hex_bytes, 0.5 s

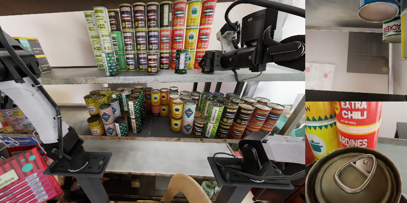R 238 74 479, -17 22 96, 98 0 18, 82. L -556 189 395, 10 55 83, -100 4 9, 92. Camera 407, -1 46 89, 100 3 0

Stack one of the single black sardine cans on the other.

7F07F684980080080018A800800800800800800000
